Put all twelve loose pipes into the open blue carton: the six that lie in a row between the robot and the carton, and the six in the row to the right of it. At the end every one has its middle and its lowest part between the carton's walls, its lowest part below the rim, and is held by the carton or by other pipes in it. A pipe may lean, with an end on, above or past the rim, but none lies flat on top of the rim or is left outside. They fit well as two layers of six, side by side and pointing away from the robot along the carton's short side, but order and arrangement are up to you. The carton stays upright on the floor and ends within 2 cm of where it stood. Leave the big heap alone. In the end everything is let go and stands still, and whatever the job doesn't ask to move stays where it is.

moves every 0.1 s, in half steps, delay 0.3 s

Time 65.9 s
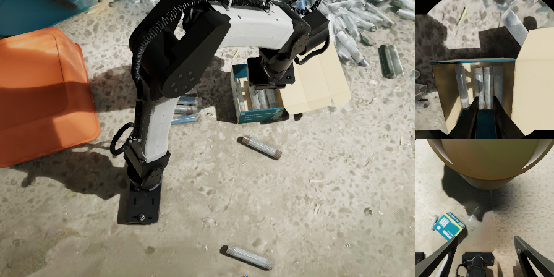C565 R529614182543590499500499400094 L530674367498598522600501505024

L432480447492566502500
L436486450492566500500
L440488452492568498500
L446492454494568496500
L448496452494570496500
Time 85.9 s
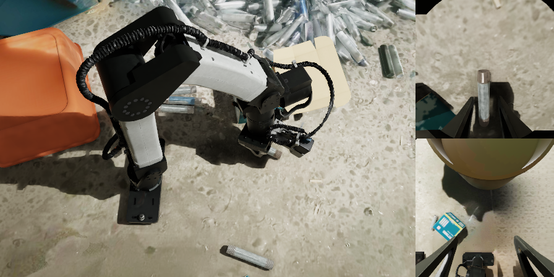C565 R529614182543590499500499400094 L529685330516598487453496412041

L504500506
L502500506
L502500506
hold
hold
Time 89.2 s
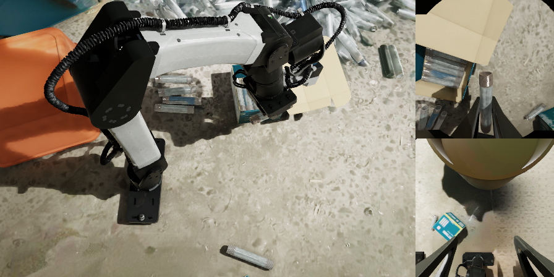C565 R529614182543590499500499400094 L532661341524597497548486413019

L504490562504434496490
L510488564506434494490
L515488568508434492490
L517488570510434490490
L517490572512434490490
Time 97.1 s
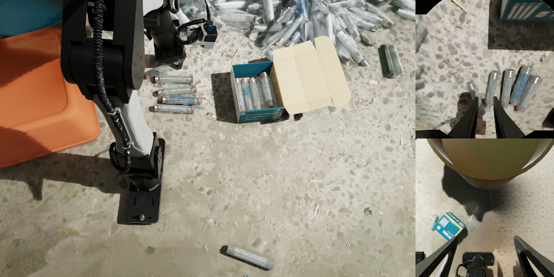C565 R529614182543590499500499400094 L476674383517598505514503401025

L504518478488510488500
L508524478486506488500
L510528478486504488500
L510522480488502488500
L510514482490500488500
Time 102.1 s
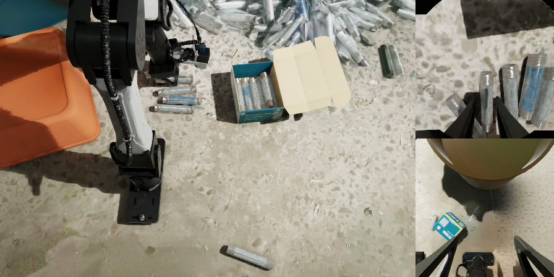C565 R529614182543590499500499400094 L474687380522598497498497400033

L500500498500500500476
L500500500500500500488
L500500498500500500491
L500500498500500500491
L500500498500500500491
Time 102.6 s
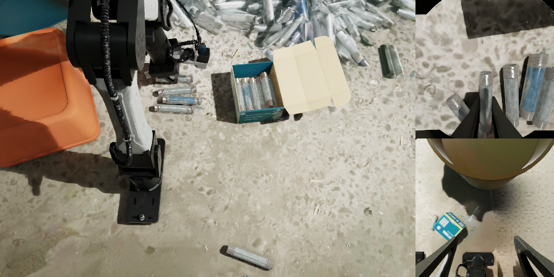C565 R529614182543590499500499400094 L474687380522598497498498400019

L500458498500498500490
L500414498500494500490
L512402494502478500490
L524400498508464500490
L536420492508452500490
L546440484504446500490
L548454480502440502490
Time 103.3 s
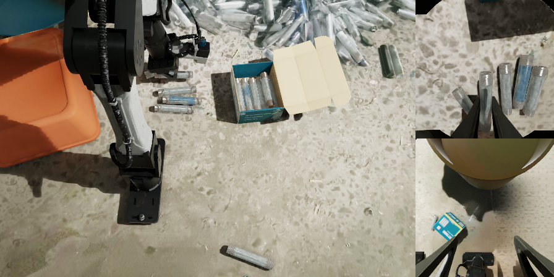C565 R529614182543590499500499400094 L474680380522598499502499400019

L546462478502436502490
L544462486506434504490
L544462492508432504490
L546462498512432504490
L544464500514432504490
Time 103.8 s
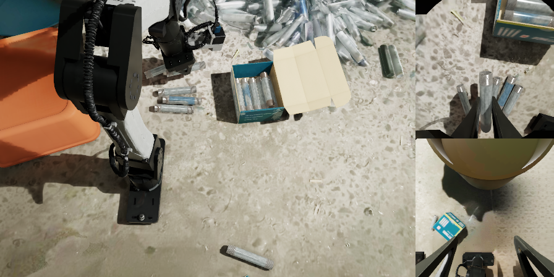C565 R529614182543590499500499400094 L484671376520598507530501405019

L544464500514430504490
L544464502516430504490
L544462504516430504490
L546458508518430504490
L548456514520428504490
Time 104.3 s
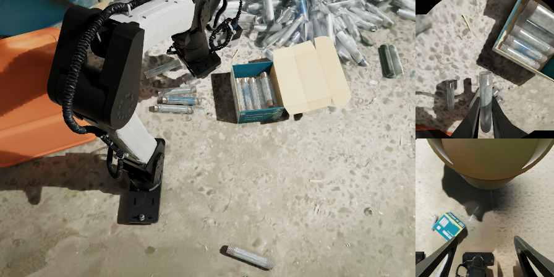C565 R529614182543590499500499400094 L494669371511598513559504420019

L550458514518428506490
L546468508514428508490
L544472504514430508490
L542474502514430508490
L542474500514430510490
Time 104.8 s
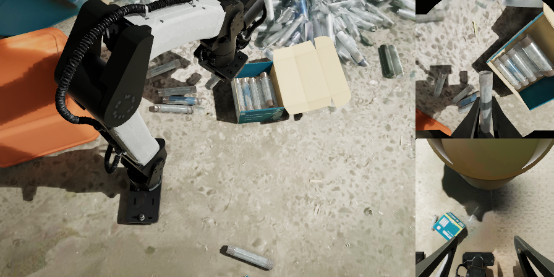C565 R529614182543590499500499400094 L505666369501598520583510445019

L542478500514430510490
L542484498514432512490
L536494496512432512490
L532502496512434514490
L514508500512450512490
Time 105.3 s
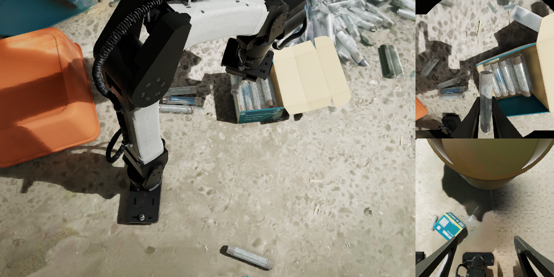C565 R529614182543590499500499400094 L516666367489597520596516478019

L500510502512468510490
L488516504512482508490
L486522506512490508490
L490524506510494508490
L496522512512496504490
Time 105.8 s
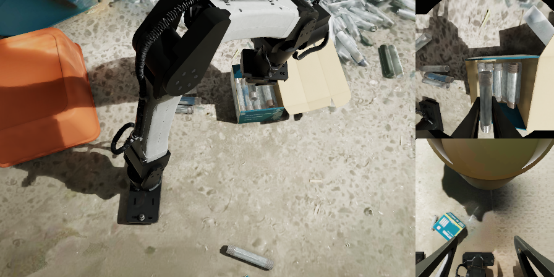C565 R529614182543590499500499400094 L522670365479597516598520507019

L502520516512498502490
L500516516512498502490
L502514516512498502490
L502514516512498504490
L502516514512498504490
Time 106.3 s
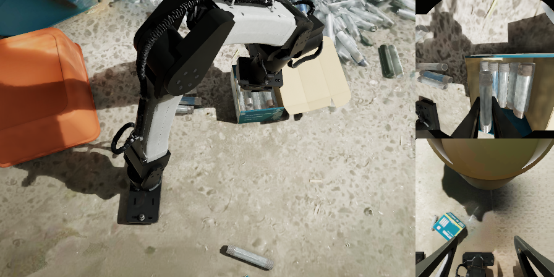C565 R529614182543590499500499400094 L520675364477596515597522509019

L500510514512498504490
L498510514512498504490
L500510516512498504490
L500508514512498504490
L500504514512498504490
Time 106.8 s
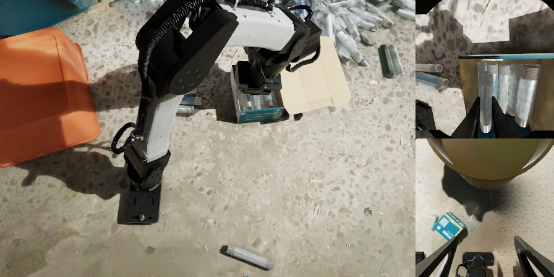C565 R529614182543590499500499400094 L520679364478596515597521509019

L500500514510498504490
L500496514510498504490
L500496514510498506490
L500496514510500506490
L500496514510498504490
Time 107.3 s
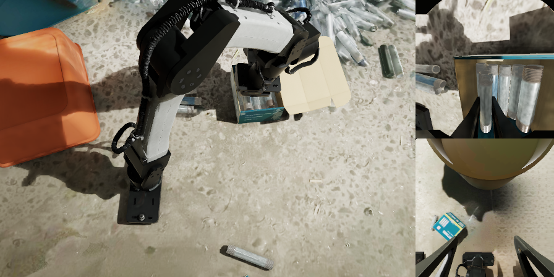C565 R529614182543590499500499400094 L520680364478596515597521509019

L502494512508500502490
L506492508506500500490
L506494506
L508494502
L508496502
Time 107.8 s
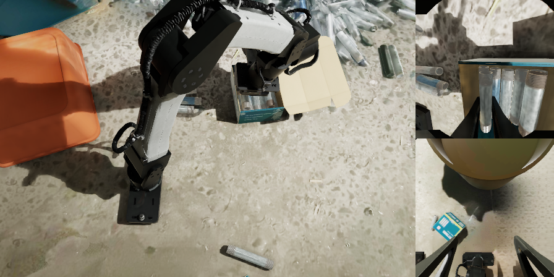C565 R529614182543590499500499400094 L519680365475595518597523511019

L508496500
L504498500
hold
hold
hold
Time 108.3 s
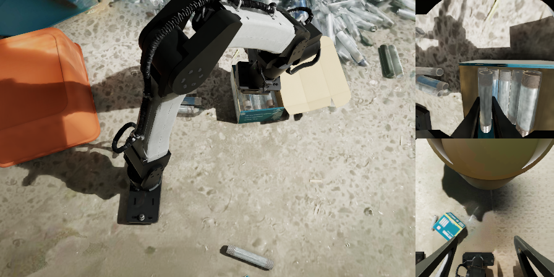C565 R529614182543590499500499400094 L519680366475595520597523511019

L500502498500500500514
L500502500500500500506
hold
hold
hold
hold
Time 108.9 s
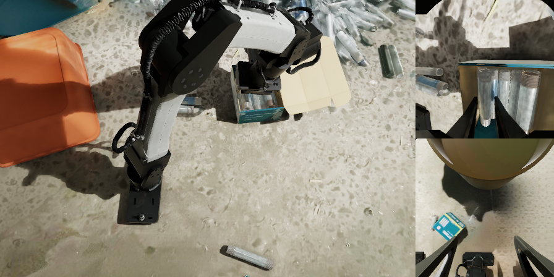C565 R529614182543590499500499400094 L519680366476595520597523511027

L502484498
L506466498
L504460496
L494460490
L476444488496514502500
L464422492494530500500
L446412504496544496500
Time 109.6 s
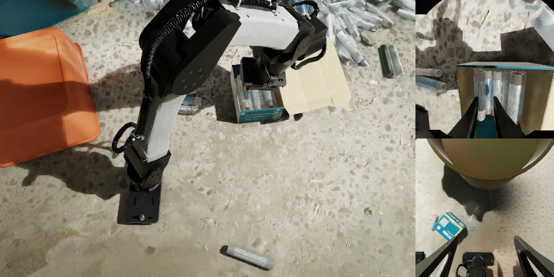C565 R529614182543590499500499400094 L523677367478595522597520511025

L426416511496552494500
L402448517492556496500
L398480517490558498500
L438498510490548496500
L454504514492552490500
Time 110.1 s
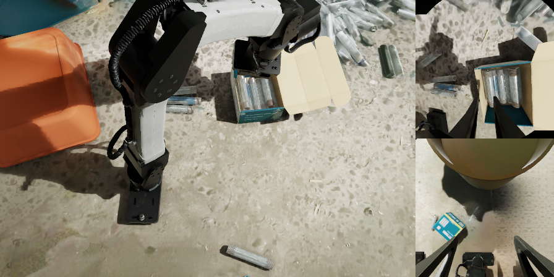C565 R529614182543590499500499400094 L516664370485595527598517494025

L454506520494556486500
L464504514496546486500
L458504520498548484500
L460508522498554482500
L470508514496546482500
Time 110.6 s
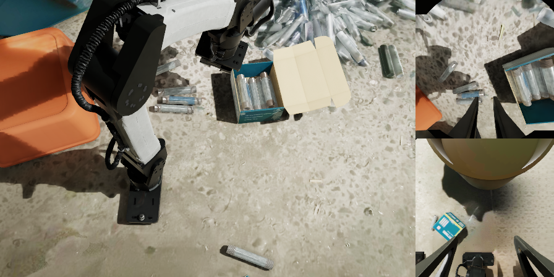C565 R529614182543590499500499400094 L499664374489597523594517470025

L462510520498548482500
L464512522498556480500
L476510514500548482500
L468512518500550482500
L468518520500558482500
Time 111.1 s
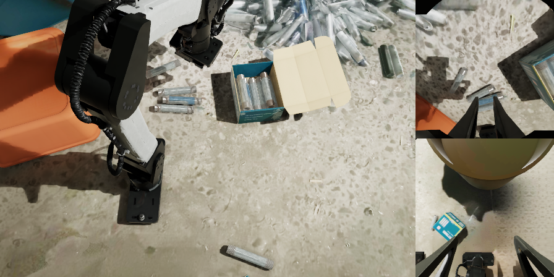C565 R529614182543590499500499400094 L488667378498598520585512450025

L476516516498546482500
L468526516496548484500
L474526518496552482500
L478520520498546482500
L478512526502542482500
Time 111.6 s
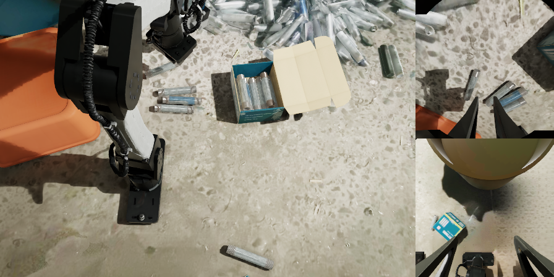C565 R529614182543590499500499400094 L476670383506599516573507432025

L490502526504540482500
L490502524504536482500
L492502518502532484500
L496502514502528484500
L500500510502524484500
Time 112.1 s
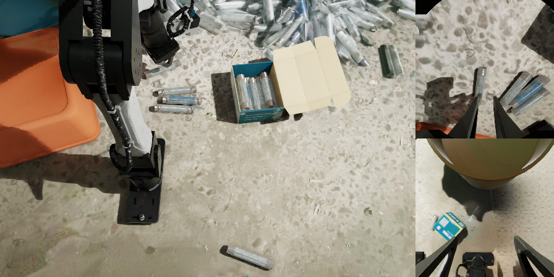C565 R529614182543590499500499400094 L468675386511599509557501418025

L506504502502516484500
L510508498500512484500
L514512498500508486500
L514514498500506486500
L514510498502504486500
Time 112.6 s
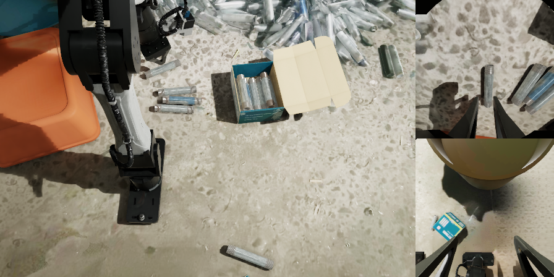C565 R529614182543590499500499400094 L465677389513599508547500412025

L514506496502504486500
L514506496502504486500
L514506492500504486500
L514506492500504486500
L514506492500504486500
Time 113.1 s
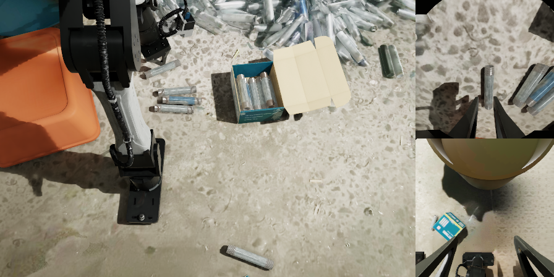C565 R529614182543590499500499400094 L465678389514599507546500411025

L510502494500502490500
L508500498500502494500
L504498500
hold
hold
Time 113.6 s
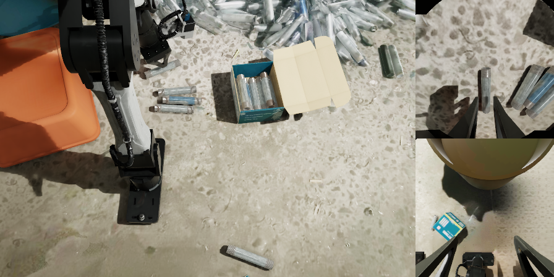C565 R529614182543590499500499400094 L466679388519598507545497410025

hold
hold
L498512500500500500516
L496522500500500500516
L496530500500500500509
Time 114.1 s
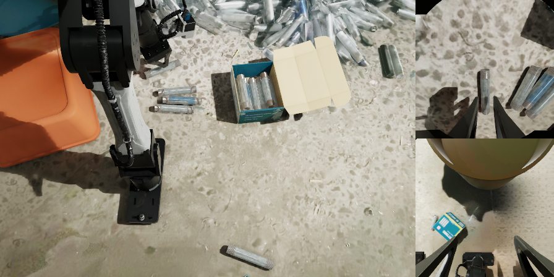C565 R529614182543590499500499400094 L467679388520598507544497410025

L496532500
L496528500
L496524502
L498522502
L498524500
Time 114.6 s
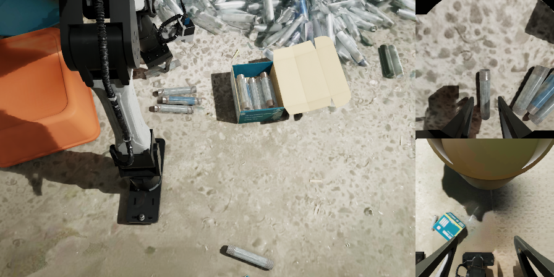C565 R529614182543590499500499400094 L466682388520598507544497410040

L498522500
L498516500
L500510500
L500506500
L500508496
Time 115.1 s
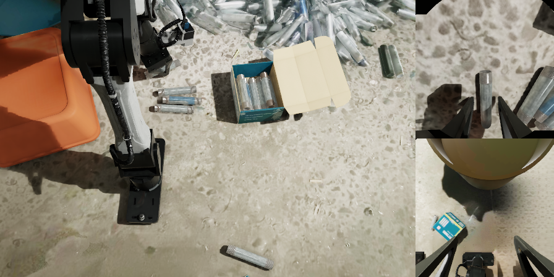C565 R529614182543590499500499400094 L466686388520598507544497410040

L500506496
L500504496
hold
hold
L500502500500500500468
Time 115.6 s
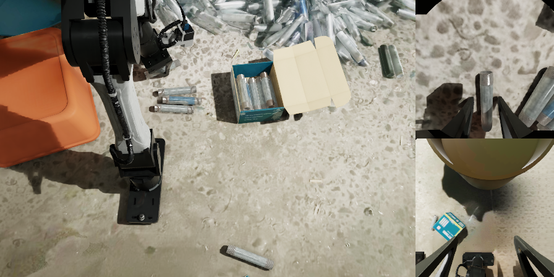C565 R529614182543590499500499400094 L466687388520598507544498410040

L500502500500500500468
L500502500500500500484
L500502500500498500491
L500502500500500500491
L500502498498500500491
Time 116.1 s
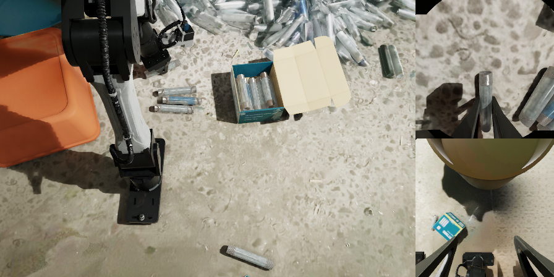C565 R529614182543590499500499400094 L466687388520598507544497410019

L502458498498498500490
L504416498500496500490
L528404492500482500490
L554396488504468500490
L552418486504468502490
L560432478500462502490
L558442474498454504490
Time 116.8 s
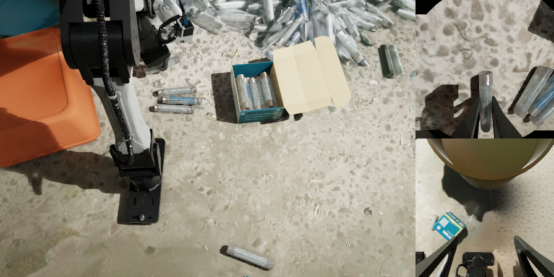C565 R529614182543590499500499400094 L467681387521598507547496412019

L542450478500458506490
L550448474502456506490
L552450472502448506490
L538458476502456506490
L546454474502454506490
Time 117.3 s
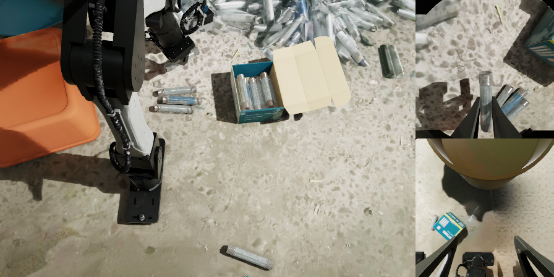C565 R529614182543590499500499400094 L481673385520597511562496421019

L548454474504448506490
L536456480504454506490
L548448482508452504490
L552442488510446504490
L542442496514454504490
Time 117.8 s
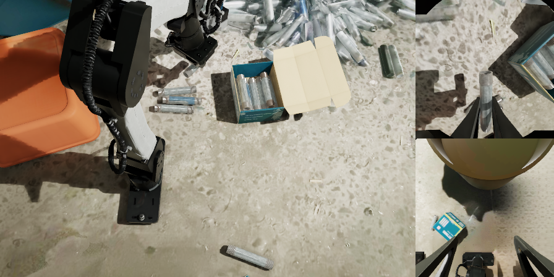C565 R529614182543590499500499400094 L493670379516598511577495437019

L554440498516454504490
L556444496514446504490
L542448500514454504490
L552456496512452504490
L554468492508446506490
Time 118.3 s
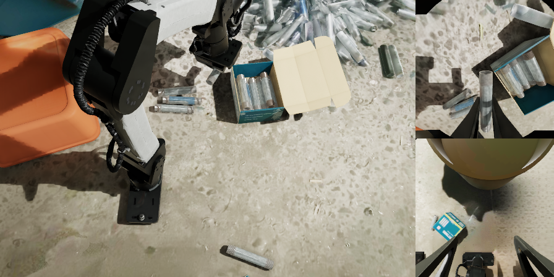C565 R529614182543590499500499400094 L504667373512598513589495456019

L542472498508454508490
L552476494510452506490
L552478492512448506490
L540478498514454506490
L544494496514454506490
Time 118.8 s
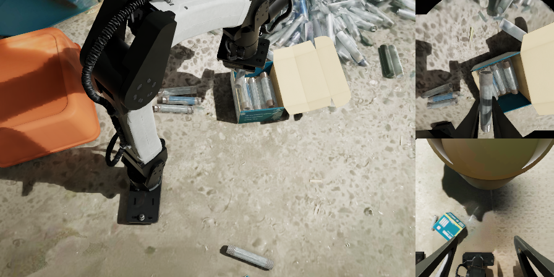C565 R529614182543590499500499400094 L518664370508598515597496476019

L536506498514452506490
L532506504514456506490
L522504508514468504490
L512498518516478502490
L508498524518486500490
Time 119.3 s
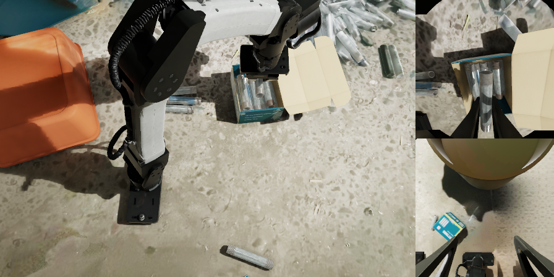C565 R529614182543590499500499400094 L527668365501599515600499500019

L508504524518492500490
L506510522518494500490
L502506518516496502490
L502504518516496504490
L502502518516496504490
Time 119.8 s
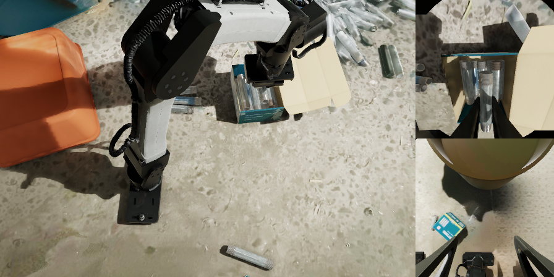C565 R529614182543590499500499400094 L529672365499599515600500510019

L502504518516496504490
L500508516514496504490
L500508516514496504490
L500502516514498504490
L502494516514498504490
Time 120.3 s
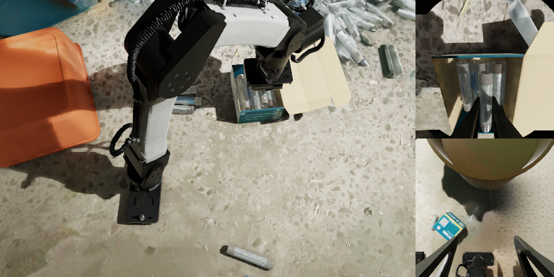C565 R529614182543590499500499400094 L529676365499599515599500510019

L502490516516498502490
L500488516514498504490
L500488514514498504490
L500486514514498504490
L500486514514498504490
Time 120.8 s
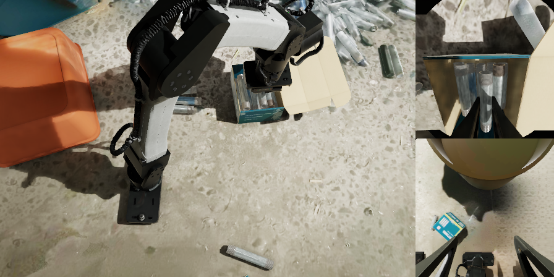C565 R529614182543590499500499400094 L529678365499599516599500510019

L502488512510498502490
L502490510508498500490
L504490508
L506490506
L506492502
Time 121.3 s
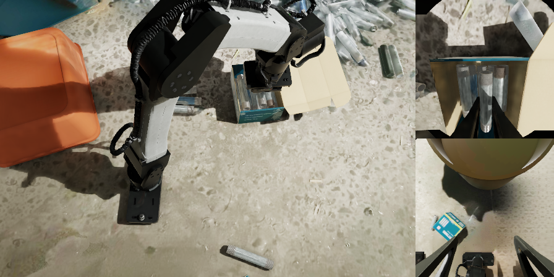C565 R529614182543590499500499400094 L529678366496598520599502511019

L506492502
L506492502
L506492502
L506492502
L504494502
L502494500
L502496500
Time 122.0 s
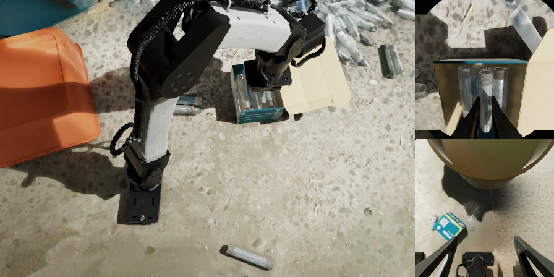C565 R529614182543590499500499400094 L529677367496598522599502511019

L502496500
L502496500
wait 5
L500498498500500498514
L500500498500500500506
hold
L498506498
L498508498
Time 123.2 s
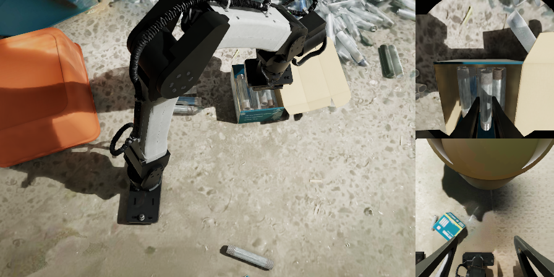C565 R529614182543590499500499400094 L529676367497597522599501511025

L498508498
L498508498
L498506498
L498506498
L498506498
L498506498
L498506498
L498506498
L498506498
L498506498
L496488498
L496470498
L492450500498516500500
L480436498498532502500
L456436494496546502500
L442434496496554502500
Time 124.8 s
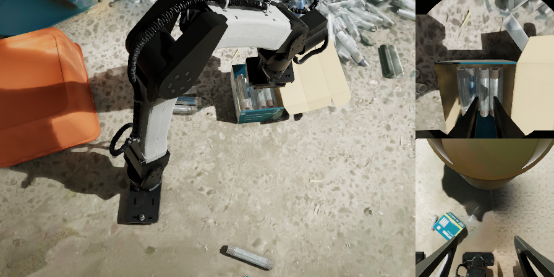C565 R529614182543590499500499400094 L530675368498597523599499511025

L424450497496558502500
L412476491494562506500
L412498485492564508500
L420502487492566506500
L428502491494568502500
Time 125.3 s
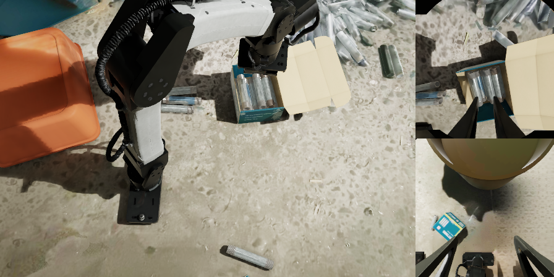C565 R529614182543590499500499400094 L524664370506597525599498486025

L432502491496568498500
L434504493498568496500
L440506496500570494500
L446508500500570492500
L448510500502570492500
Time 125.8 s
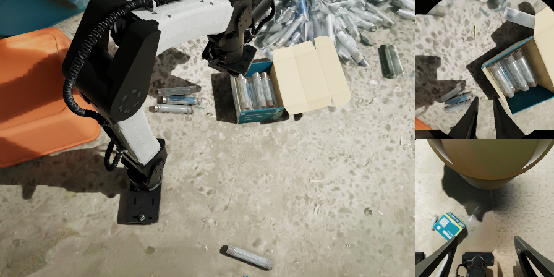C565 R529614182543590499500499400094 L507665369507598518589502454025

L450512498502572492500
L450514498502572490500
L450514498502572490500
L450516496502572490500
L452522494502572490500
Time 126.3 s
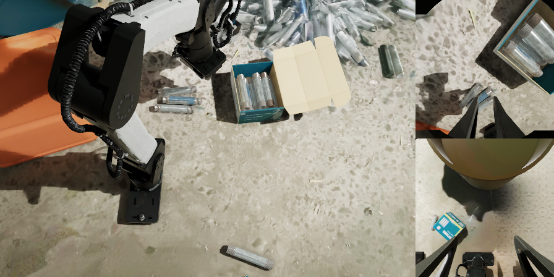C565 R529614182543590499500499400094 L493668371512599511568500426025

L456524492500568490500
L472524488498554490500
L480526484496548492500
L484526482496544492500
L482526484494538492500
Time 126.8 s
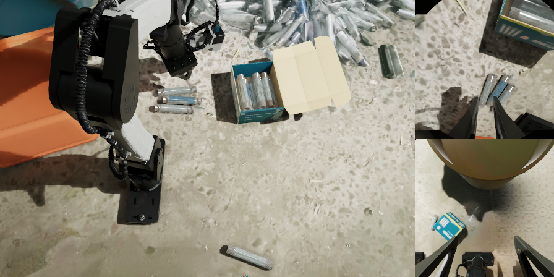C565 R529614182543590499500499400094 L481671373516598507538500408025

L484524484494532490500
L490522486494526490500
L498520486496520490500
L504524486496512490500
L508526486496508490500
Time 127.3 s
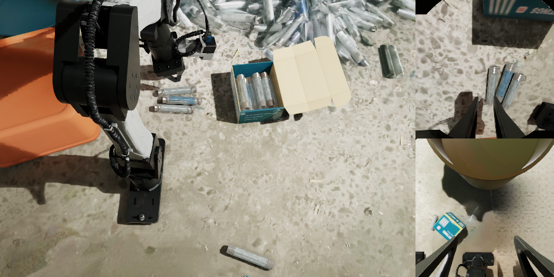C565 R529614182543590499500499400094 L476674374517598503518500402025

L508526484496504490500
L508520486496504490500
L508514486496502490500
L508510488496502490500
L508512486494502490500
